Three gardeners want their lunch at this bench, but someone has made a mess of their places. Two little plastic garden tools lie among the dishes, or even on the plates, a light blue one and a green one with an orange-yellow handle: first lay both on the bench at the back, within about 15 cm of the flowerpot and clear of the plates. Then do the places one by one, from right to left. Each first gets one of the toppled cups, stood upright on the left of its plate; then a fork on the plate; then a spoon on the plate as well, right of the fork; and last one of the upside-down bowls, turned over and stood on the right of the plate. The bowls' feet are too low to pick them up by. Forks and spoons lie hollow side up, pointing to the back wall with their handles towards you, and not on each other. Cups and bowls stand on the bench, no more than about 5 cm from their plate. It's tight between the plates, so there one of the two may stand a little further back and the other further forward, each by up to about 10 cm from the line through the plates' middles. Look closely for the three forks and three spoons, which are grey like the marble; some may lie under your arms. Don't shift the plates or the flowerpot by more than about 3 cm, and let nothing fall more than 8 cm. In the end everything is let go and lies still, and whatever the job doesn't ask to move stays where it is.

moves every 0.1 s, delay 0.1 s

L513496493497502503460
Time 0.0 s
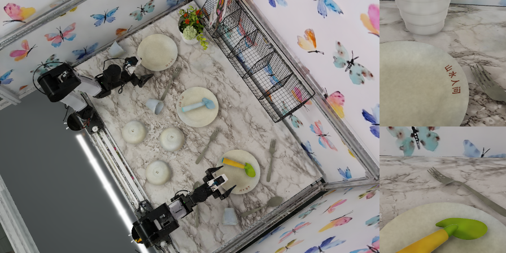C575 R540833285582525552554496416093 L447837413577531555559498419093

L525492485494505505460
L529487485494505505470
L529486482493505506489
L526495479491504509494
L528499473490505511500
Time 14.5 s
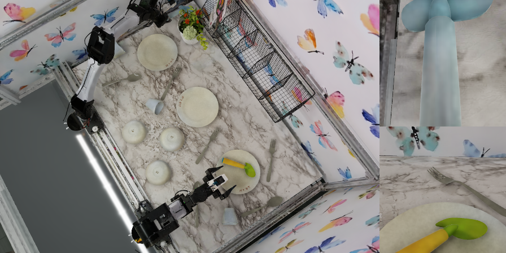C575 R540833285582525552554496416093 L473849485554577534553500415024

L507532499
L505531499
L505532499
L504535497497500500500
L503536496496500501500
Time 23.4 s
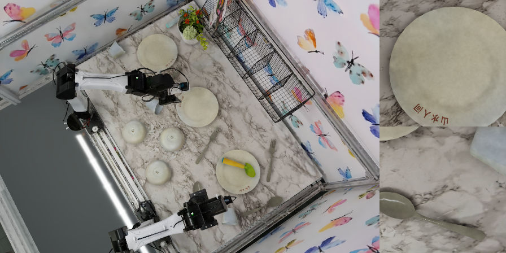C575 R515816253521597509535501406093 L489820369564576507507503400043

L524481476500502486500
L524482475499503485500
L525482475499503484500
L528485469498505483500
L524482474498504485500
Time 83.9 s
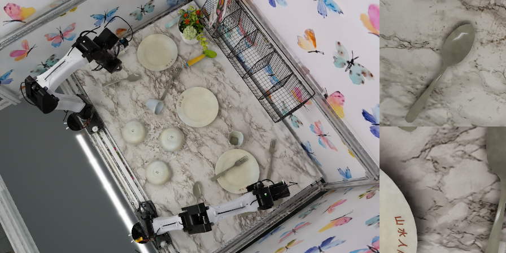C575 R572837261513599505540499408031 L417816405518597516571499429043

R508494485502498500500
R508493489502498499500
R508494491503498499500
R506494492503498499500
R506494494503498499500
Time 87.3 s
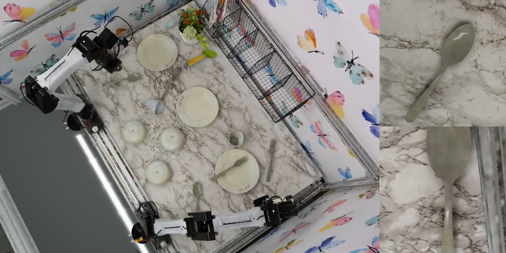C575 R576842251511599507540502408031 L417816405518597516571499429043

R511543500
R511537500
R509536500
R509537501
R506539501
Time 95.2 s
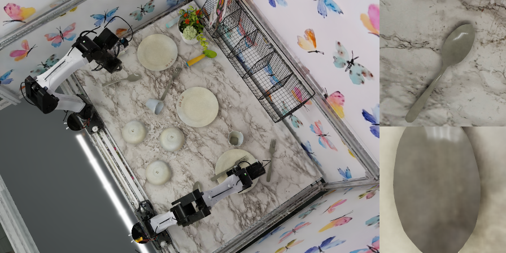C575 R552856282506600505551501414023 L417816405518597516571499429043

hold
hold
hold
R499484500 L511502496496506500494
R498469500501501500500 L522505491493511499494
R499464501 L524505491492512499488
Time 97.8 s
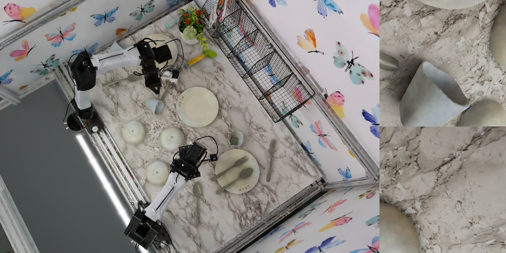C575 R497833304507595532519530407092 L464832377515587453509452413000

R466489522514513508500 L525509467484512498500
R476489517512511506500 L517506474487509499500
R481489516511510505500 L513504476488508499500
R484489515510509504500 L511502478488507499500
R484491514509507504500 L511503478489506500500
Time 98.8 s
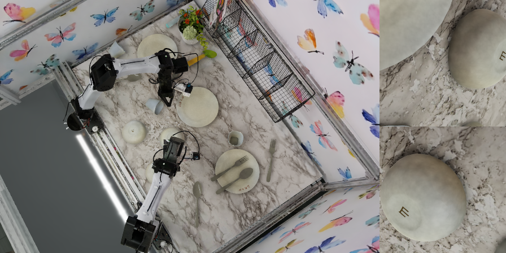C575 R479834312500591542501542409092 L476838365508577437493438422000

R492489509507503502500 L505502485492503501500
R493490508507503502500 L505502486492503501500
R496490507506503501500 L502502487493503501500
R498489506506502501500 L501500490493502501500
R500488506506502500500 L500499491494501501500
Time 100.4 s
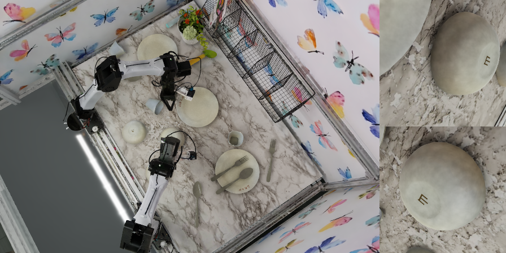C575 R477831315501588548498548412092 L477838360505572431491432427000

R498538518 L503532482501499507500
R498543519 L502539481502499509500
R500537520 L502538484502498509500
R501530520 L502534488503497508500
R503521516 L501526494503497506500
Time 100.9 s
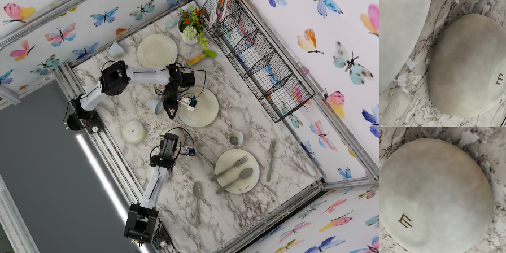C575 R475846321498589546498546411092 L478849352498572431495431428000

R504518511 L500523496503497504500
R504516506 L499522497503498502500
R503517503 L498522496503498502500
R503516501 L498520497503498502500
R502515500 L499518498503498501500
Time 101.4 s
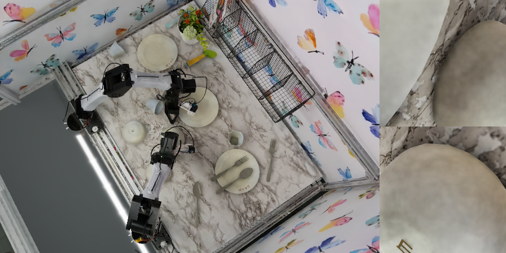C575 R475851324499587549498549413092 L478855348497572431497431428000

R503515499 L499517499503498501500
R502515499 L499517499502499501500
R502514498 L499514500
R502514498 L498515501502499502500
R502514497 L498514502502498502500
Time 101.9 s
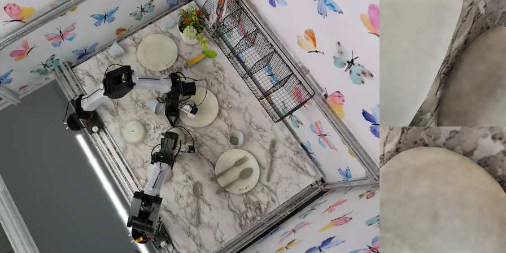C575 R475853325499587549498549413092 L479858347498573431497431428000

R502513497 L497513502502498502500
R502511497 L497511502502499502500
R502509497 L497510502502499502500
R503509496 L497509502502499502500
R502509496 L497508502502499502500
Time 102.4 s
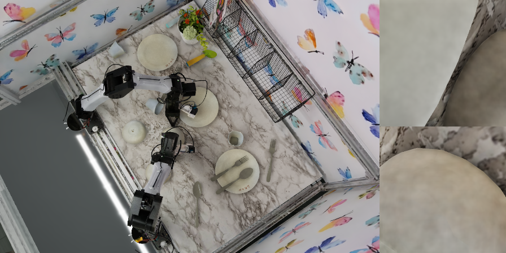C575 R476854325499587550498550413092 L478859347498573431497431427000

R502508496 L497508502502499502500
R502508496 L497508502502499502500
R501508495 L497506502
R501507495 L499504502
R501508495497500500500 L499504502
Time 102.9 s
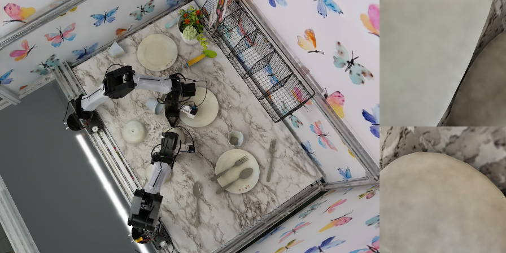C575 R476854325500587550498550413092 L478860347498573431499431427000

R501507495 L499504502
R500508495497500500500 L499504502
R501501500500500500500 L498503501
R501495505502500500500 L498503501
R502494510505500499500 L499503501
R502492516507500499500 L499503501
R502492515507500499500 L499503501
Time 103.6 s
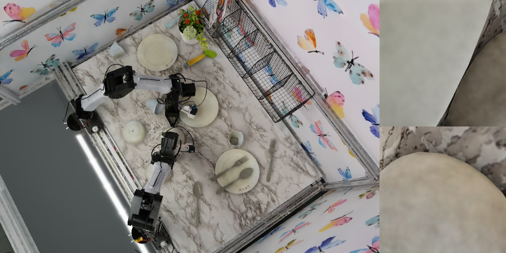C575 R476854326501586551498551414092 L478860347498572431499431428000

R502492517507500500500 L499503502
R502491521507499499500 L498503502
R502490522507499499500 L498503502
R502489525507499499500 L498503502
R503488527508499499500 L498503502
R503487530508499499500 L498503502
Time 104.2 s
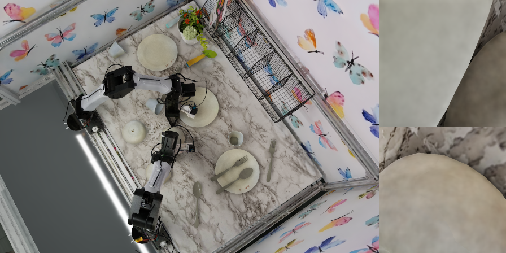C575 R476854326501587548497548413092 L478860347498572431499431428000

R503486532509499499500 L498503502
R503486532510499499500 L498503501
R502486530511499499500 L498503499
R502486528511498499500 L498503497
R502486527511498499500 L498503497
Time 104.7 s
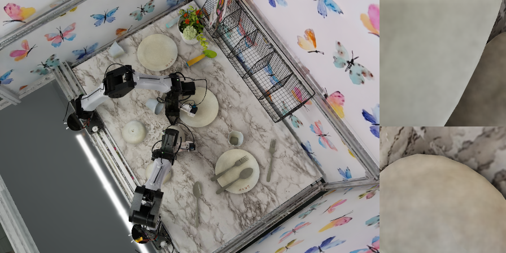C575 R477854328501588548497548412092 L478860348499573431500431427000

R502486527511498499500 L497503497
R502486527511498499500 L497503497
R502486527511498499500 L497503497
R502486527511498499500 L497503497
R502486527511498499500 L498503497
R502481532512498499500 L498503497
R503477536514498498500 L497503497
R503473536514498498500 L497503497
R502468535514498498500 L497503495
R502462535514498499500 L497503495
R502455535514498499500 L497503495
R502456535515498499500 L497503495
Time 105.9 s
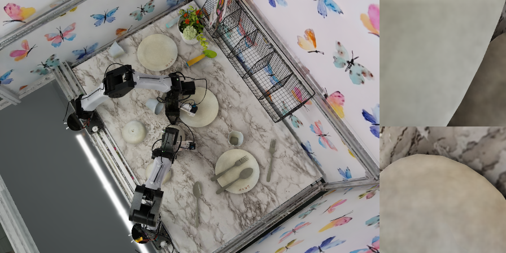C575 R477854328501589546497546411092 L478860349499573431500431427000

R502459535516498498500 L497503495
R502461534517498498500 L497503495
R502462534517498498500 L497503495
R502462534517498498500 L497503495
R502462534517498498500 L497503495
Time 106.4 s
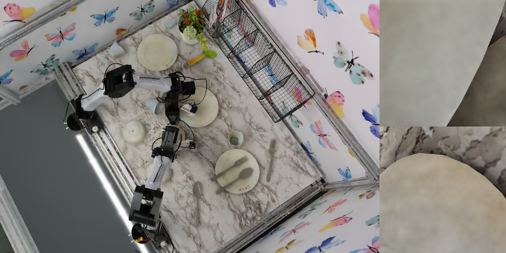C575 R477852328500590544497544410092 L478860349499573431500431427000

R503463534517499498500 L497503495
R504465533517499498500 L497503495
R504466533517499498500 L497503495
R504467533518499498500 L497503495
R503467533518499498500 L497503495
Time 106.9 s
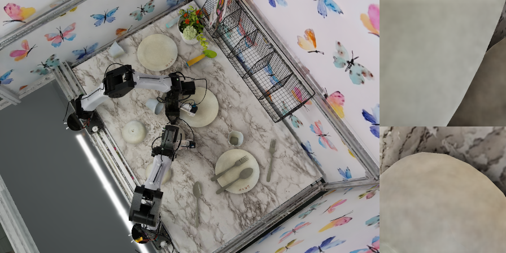C575 R477852329500590544497544410093 L478860349499573431500431427000

R504467533518499498500 L497503495
R504463535518499498500 L497503495
R504458537519499497500 L497503495
R504454538520499497500 L497503495
R504451539520499497500 L497503495
R504448539521499497500 L497503495
R504447540521499497500 L497503495
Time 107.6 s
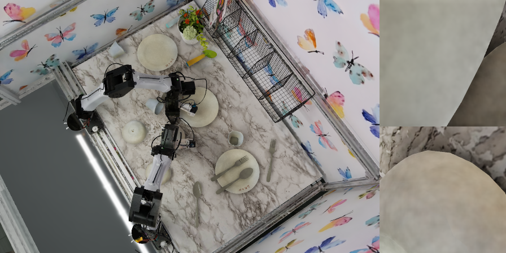C575 R477848329500590544497544410093 L478860349499573432500432427000

R504448539522499497500 L497503494
R503453533519498498500 L497503494
R501468516511499499500 L497503494
R499483502503499501500 L497503495
R498491497 L497503498
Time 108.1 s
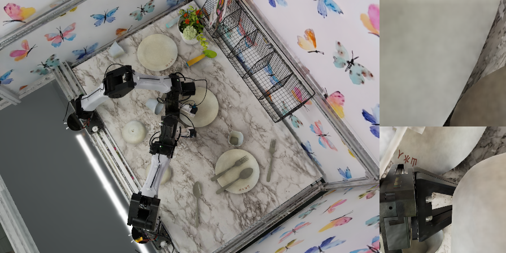C575 R478832342503578563500563422093 L478860348498573432499431427000

R498491496 L497503500
R498492494 L497503500
R497495492497500502500 L497503500
R496504487502500502492 L497503500
R495511483507500503492 L497503500
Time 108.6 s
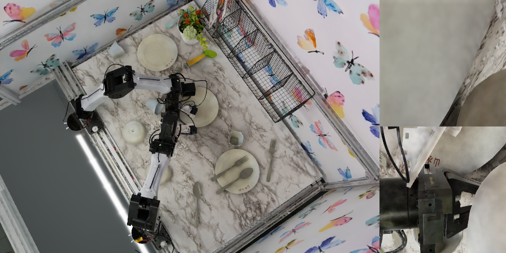C575 R478828344503574567501567426088 L478860347498573431499431427000

R495521477511500503484 L497503500
R497526478513501503484 L497503500
R500520484517501502484 L498503500
R503510491522501501484 L497503500
R504501498525501500484 L497503501
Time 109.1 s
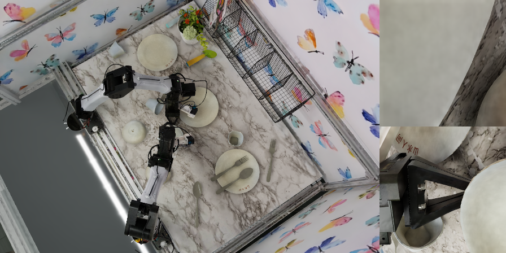C575 R475838336501565576499576435061 L478860347498573431499431427000

R504495503526500499484 L497503501
R504491508521500499484 L498503501
R504493511516500500484 L498503501
R504496513508500500484 L498503501
R503500513503501501484 L498503501
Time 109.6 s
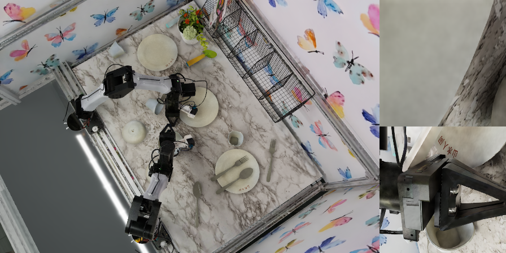C575 R476834340502542591501591458031 L478860347498573431499431427000

R502504508499500501484 L498503501
R503505503499501501485 L498503501
R500495490497500501488 L498503501
R499484480496500502490 L498503501
R499485480496500502493 L498503501
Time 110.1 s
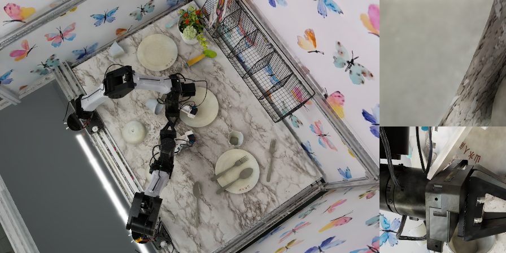C575 R477829342503540592501592460001 L478860347498573431499431427000

R500493484496500501500 L498503501
R500512489493500502500 L498503501
R501522490491500503500 L498503501
R501519492492500502500 L498503501
R501517492493500502500 L498503501
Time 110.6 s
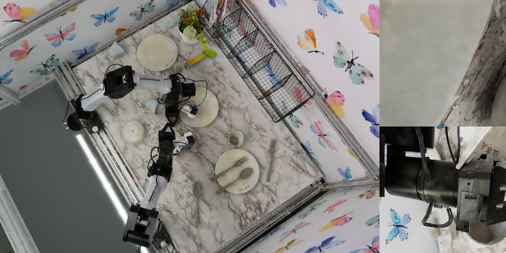C575 R476824340502539592501592461000 L478860347498573431499431427000

R501515493494500502500 L498503501
R501511495496500501500 L498503501
R501508497 L498503501
R500506498 L498503501
R500505498 L498503501
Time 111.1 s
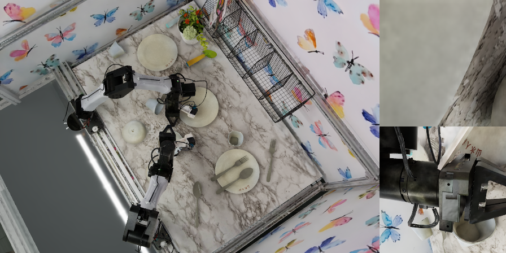C575 R477826339502542591499591458000 L478860347498573431499431427000

R500504499 L498503501
R500503499 L498503501
R500502499 L498503501
L498503501
L498503501
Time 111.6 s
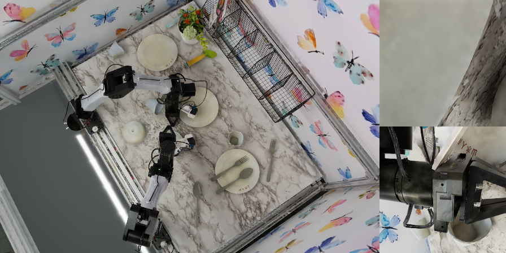C575 R476827338502543590499590457000 L478860347498573431499431427000

L498503501
L498503501
L498503501
L498503501
L498503501
L498503501
L498503501
L498503502
L498503501
R501502495493501500540 L498492512
R501506489486501500540 L498482523
R501504489487501500540 L498482522
R502498488487501500540 L500470524500500497500
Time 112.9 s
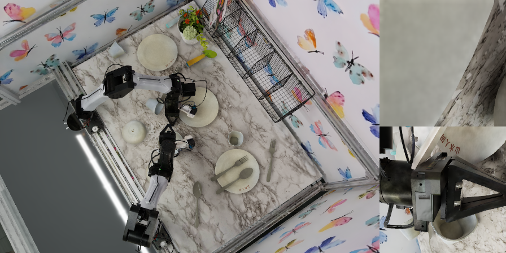C575 R476830336500552585499585448056 L478858350497574433499433425000

R503499485486502500540 L498461525498500495500
R503500484485502500527 L498455523498501493500
R503501481483502499511 L499445524498500489500
R502502478482502499500 L498438523498501487500
R502501477482501499500 L498436521498501486500
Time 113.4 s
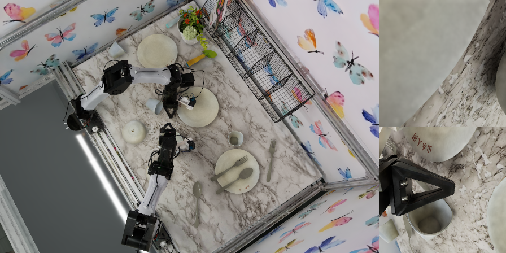C575 R476832331500567574498574433092 L476850359499574433497433426000

R501499482487501499500 L499447515498501488500
R501499478486501499500 L500461508498500491500
R501498476485501499500 L501470503497500493500
R501496476484501499500 L502474501497500494500
R501494477486501499500 L503474502497500494500
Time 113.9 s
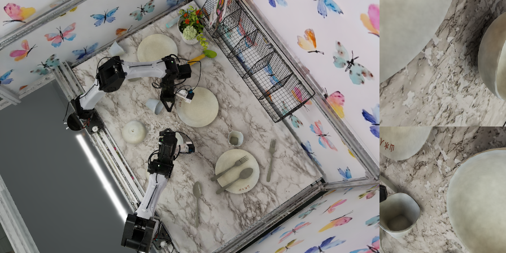C575 R475833325499577563498563423092 L475845361501574433494433426000

R501495478487501499500 L503474502498499494500
R501496479489501499500 L504475502498499494500
R501495482490501499500 L504480501498499494500
R502493484492501499500 L504489500498499497500
R502492485492501499500 L501498499
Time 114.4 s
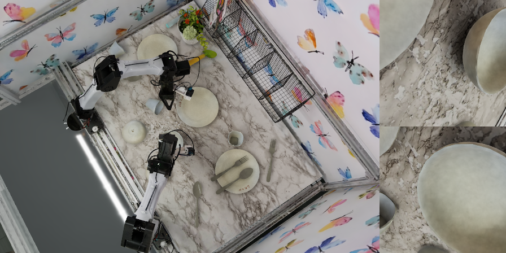C575 R475833319498585552498552415092 L476837362506573432490432427000

R502492486493501499500 L500503499
R502492489495501498500 L500504500
R502493492496501498500 L500504500
R503493494498501498500 L500504500
R503492496 L500504500
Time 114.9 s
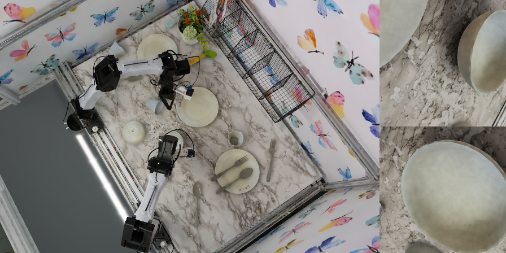C575 R475833317498588548498548412092 L476837361506572431490432427000

R503491497 L500504500
R502491497 L500504500
R502492498 L500504500
R502495499 L500504500
L500504501
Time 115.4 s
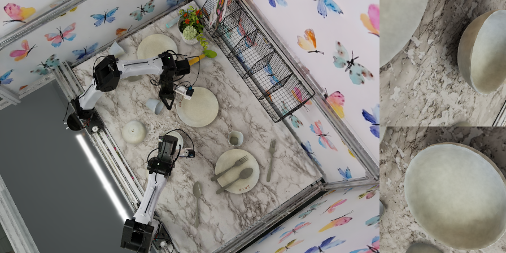C575 R475831316500588548499548412092 L476837361506572431490432427000

L500504500
L500504500
L500504500
L499504500
L499503500
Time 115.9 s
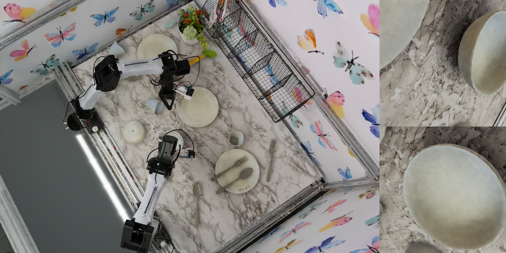C575 R475831316500588548499548412092 L476838362506572431491432427000

hold
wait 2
R503502496498495500492 L491495511502497498500
R506504491497490499492 L483488522503494497500
R506504489496488499484 L482483525504494495500
R503506487495485500484 L482470529507493490500
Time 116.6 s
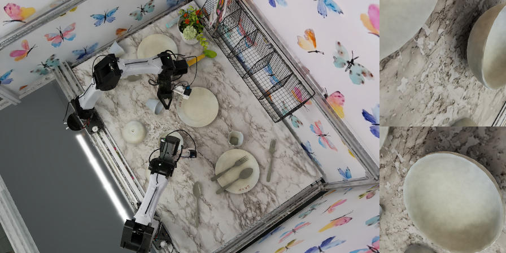C575 R479831314500589547503547412080 L471840366507572431498431428000

R501506487495483501484 L479466528508493488500
R501507486496482502484 L474467528509493489500
R501509485496482503484 L471470530510492490500
R499509485496481503484 L470473529510492490500
R498508485497480503490 L467475527510493491500
